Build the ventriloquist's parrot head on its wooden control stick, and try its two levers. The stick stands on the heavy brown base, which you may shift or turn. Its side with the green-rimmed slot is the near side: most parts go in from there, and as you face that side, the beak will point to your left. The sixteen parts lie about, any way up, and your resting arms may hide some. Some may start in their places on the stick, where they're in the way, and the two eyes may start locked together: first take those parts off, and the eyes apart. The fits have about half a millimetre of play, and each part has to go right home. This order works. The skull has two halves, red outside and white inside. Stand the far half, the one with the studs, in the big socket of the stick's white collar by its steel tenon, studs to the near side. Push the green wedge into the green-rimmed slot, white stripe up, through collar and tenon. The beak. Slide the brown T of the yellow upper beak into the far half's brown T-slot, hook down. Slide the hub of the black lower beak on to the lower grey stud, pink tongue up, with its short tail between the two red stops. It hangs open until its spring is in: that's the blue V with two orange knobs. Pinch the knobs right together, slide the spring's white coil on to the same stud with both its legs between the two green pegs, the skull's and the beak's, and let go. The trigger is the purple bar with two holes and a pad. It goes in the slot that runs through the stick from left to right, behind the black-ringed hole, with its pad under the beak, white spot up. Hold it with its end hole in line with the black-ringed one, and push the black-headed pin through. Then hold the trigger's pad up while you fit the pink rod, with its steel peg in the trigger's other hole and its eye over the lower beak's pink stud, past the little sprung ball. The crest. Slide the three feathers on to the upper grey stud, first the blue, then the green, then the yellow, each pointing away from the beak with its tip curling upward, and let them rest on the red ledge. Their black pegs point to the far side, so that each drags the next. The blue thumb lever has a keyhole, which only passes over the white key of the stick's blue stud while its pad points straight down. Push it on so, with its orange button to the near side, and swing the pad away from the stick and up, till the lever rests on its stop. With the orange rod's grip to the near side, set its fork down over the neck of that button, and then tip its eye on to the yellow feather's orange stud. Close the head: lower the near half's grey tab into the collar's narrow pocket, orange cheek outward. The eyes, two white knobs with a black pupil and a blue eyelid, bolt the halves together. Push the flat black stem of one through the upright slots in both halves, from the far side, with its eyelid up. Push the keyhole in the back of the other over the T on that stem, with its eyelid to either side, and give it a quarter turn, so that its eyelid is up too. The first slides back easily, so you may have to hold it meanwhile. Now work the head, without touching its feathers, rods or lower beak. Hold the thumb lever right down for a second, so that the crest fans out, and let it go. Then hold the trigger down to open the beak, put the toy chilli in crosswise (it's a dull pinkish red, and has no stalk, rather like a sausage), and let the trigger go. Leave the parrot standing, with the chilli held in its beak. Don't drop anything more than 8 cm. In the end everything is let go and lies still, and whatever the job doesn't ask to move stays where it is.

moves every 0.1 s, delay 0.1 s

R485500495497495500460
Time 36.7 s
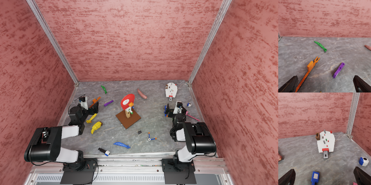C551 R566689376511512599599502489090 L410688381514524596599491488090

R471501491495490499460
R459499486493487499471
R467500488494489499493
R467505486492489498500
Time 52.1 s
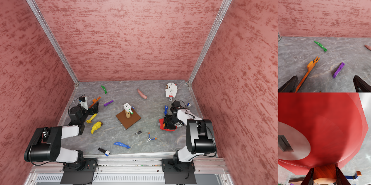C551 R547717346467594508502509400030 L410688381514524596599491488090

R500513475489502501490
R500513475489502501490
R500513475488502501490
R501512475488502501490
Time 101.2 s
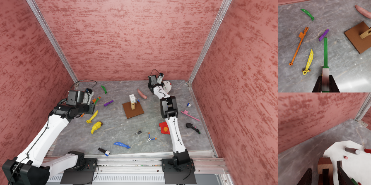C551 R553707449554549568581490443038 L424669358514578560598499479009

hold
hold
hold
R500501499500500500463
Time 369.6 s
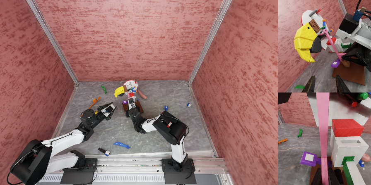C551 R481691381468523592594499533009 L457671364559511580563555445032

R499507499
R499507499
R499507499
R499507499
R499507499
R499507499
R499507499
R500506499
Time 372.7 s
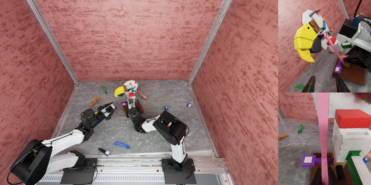C551 R480694380467528590594499535009 L457671364559511580563555445032

R500494502
R500494502501501500493
R500494502
R500494502500501500493
R500494502
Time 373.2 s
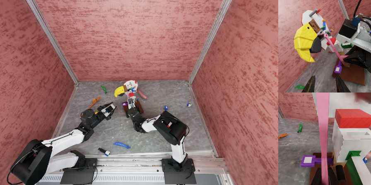C551 R480694380467529590594498535009 L457671364559511580563555445032

R500494502
R500494502
R500494502
R500494502
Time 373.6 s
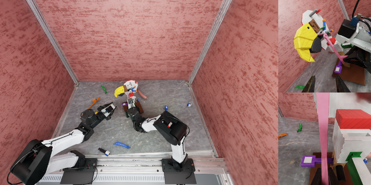C551 R480694380468530590594497534009 L457671364559511580563555445032

R500494502
R500494502
R500494502
R500494502
R500495502
R500495502
R500495501
R500495501
R500495501
R500495501
R500495501
R500496501
R500496501
R500496501
R500496501
R500496501
R500496501
R500496501
R500496501
R500496501
R500496501
R499499500503500501493
R498502499505500501493
R497504498507500501493
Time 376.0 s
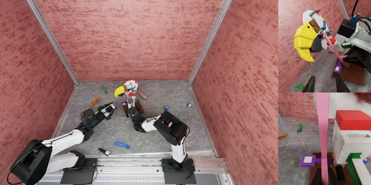C551 R480694380468530590594497534009 L457671364559511580563555445032

R497505497507500501493
R500504498505500502493
R501506499502499502493
R497515496497496499493
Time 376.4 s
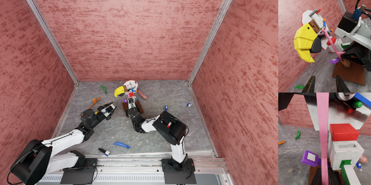C551 R481690381471521594595498530009 L457671364559511580563555445032

R495517496496495498493
R495517496495494497493
R495517496495494497493
R495517495495494497493
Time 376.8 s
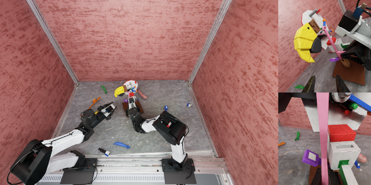C551 R482690381472520594596499529009 L457671364559511580563555445032

R494517495495494496493
R495517496495494496493
R496517496496495496493
R496517496496495496493
R496517496496495496493
R496517496496495496493
R496517496496495496493
R497509496496495499493
R498501496496495503493
R496503495496495502493
R494505494496495500493
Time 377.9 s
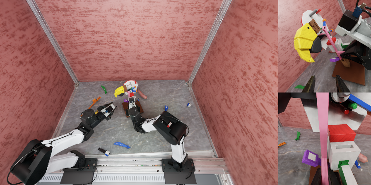C551 R482689382471521593595501530009 L457671364559511580563555445032

R493506494497496499493
R493507494496496499493
R493508494497496498493
R493509494497496497493
R493510495497496497493
R493512495497496497493
R492512495498496496493
R492513494498496495493
R492514495498496495493
R492515495498496495493
R492515495498497495493
R492515495498497495493
R493514495497497496493
R494513496496497496493
R493513496496497495493
R494513497495497495493
R494513497495497495493
R494513497496497495493
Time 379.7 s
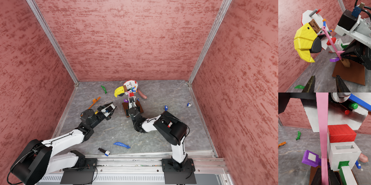C551 R482689382470521593595501530009 L457671364559511580563555445032

R494513496496497495493
R495513496496497496493
R495513496496497496493
R495513496496497496493
R495513496496497496493
R495513497496497496493
R498507497497497499493
R501501497499498503493
R500505497500498502493
R497508495500497501493
R496510494501497500493
R496513494502497499493
R497513495502497499493
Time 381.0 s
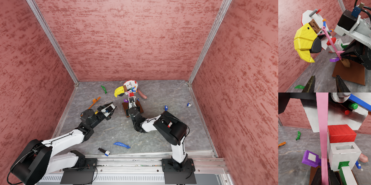C551 R482689382471521593595501530009 L457671364559511580563555445032

R498512497500498498493
R499512498498498498493
R499512499498498498493
R499512498498498498493
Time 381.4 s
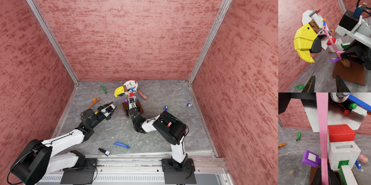C551 R482689382470520594595501530009 L457671364559511580563555445032

R498512498498498497493
R497512497498498497493
R498512497498498498493
R498512498498498498493
R499511498498498498493
R499511498498498498493
R498511498498498498493
R498511497498498498493
R498506497497497500493
R498501496496496502493
R496503495496495501493
R494505493497495500493
R493506493496495498493
R493507494496495498493
R495509495496496497493
R495510496496496497493
R495511496497496496493
R495511496497496495493
R495513496497496495493
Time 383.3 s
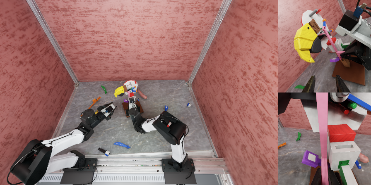C551 R482690382470520593595502530009 L457671364559511580563555445032

R495514496497496496493
R495515496497497495493
R495515496497497495493
R495515496497497495493
R495515496497497495493
R495514496496497495493
R495513496496497495493
R495513496495497495493
R495513496495497495493
R495513496495497495493
R495513496495497495493
R495513496495497495493
R495513496495497495493
R495513496495497495493
R495513496495497495493
R495513496495497495493
R495513496495497495493
R498507496497496499493
R500501497499496504493
R499505496500496503493
R496507494500496501493
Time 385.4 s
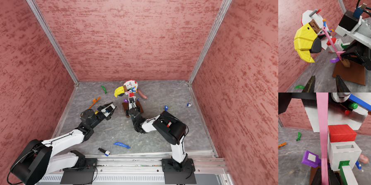C551 R481690382470519593595501531009 L457671364559511580563555445032

R495510493501497499493
R495512494501498498493
R497512496500498498493
R498511498498498497493
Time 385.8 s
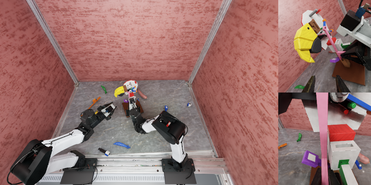C551 R482690382469517594595502531009 L457671364559511580563555445032

R498511498497497497493
R498511498497497497493
R497511497497497497493
R497511496497497497493
R497511497497497497493
R497511497497497497493
R498511497497497498493
R498510497497498498493
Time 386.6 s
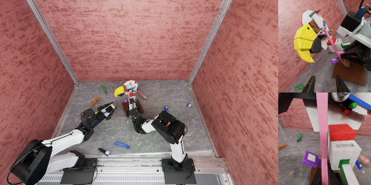C551 R481690382469517594595501531009 L457671364559511580563555445032

R499510498497498498493
R498510497497498498493
R497505496497499500493
R495501494497499502493
R496502495497500501493
R497502496498501499493
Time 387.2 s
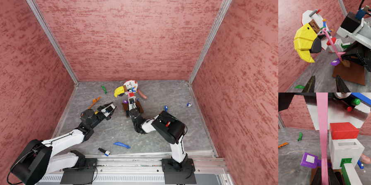C551 R481690381468518593595501532009 L457671364559511580563555445032

R497502497
R497503497498501497493
R497504497498501497493
R496505497499501496493
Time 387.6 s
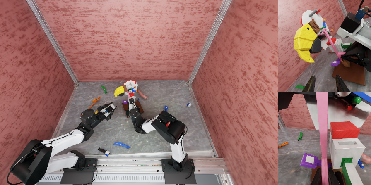C551 R481691381468518593595502532009 L457671364559511580563555445032

R497506497499501496493
R497507497499501496493
R496508497499501495493
R496508497499501494493
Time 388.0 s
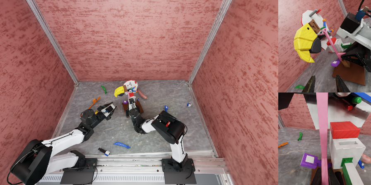C551 R481691381468518593595502532009 L457671364559511580563555445032

R496509497499501495493
R497510496499500495493
R497509497499500495493
R497507497499500495493
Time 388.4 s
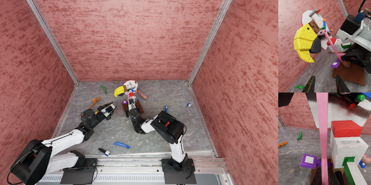C551 R480691381469518593595501532009 L457671364559511580563555445032

R498504497499501497493
R499503498498501497493
R499502498497501497493
R499502498497501497493
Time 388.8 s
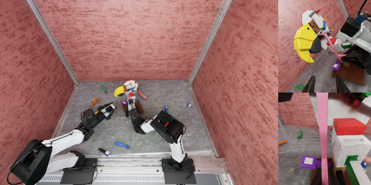C551 R480692381468519593595499532009 L457671364559511580563555445032

R499502498497501497493
R499502497497501497493
R499502497497501497493
R499502497497501497493
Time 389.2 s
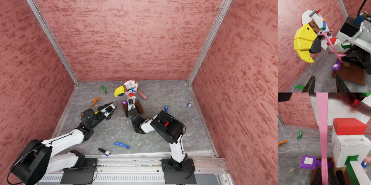C551 R480692381469519593595499532009 L457671364559511580563555445032

R499502498497501497493
R499502497497501497493
R499502497497501497493
R499502497497500497493
R500503497499500497493
R500504496500500498493
R501503498
R503503499499501498493
R502503499498501497493
R502503499498501497493
R502502499498501497493
R502501499498501497493
R502502499497501498493
R503503499497501498493
R503503499497501498493
R502504499498501498493
R502504499498501497493
R502504499498501496493
R502503499498501496493
R502502499498501496493
R502503499498501497493
R502503499498501497493
R502503499497501497493
R502503500497501497493
R502502500496501497493
R502502500496501496493
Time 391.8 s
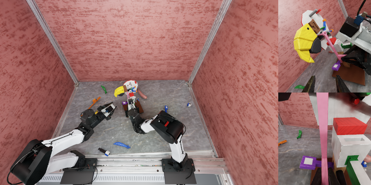C551 R480692381469520593595500531009 L457671364559511580563555445032

R502502500496501496493
R502502500497501496493
R502503500497501496493
R502502499498500497493
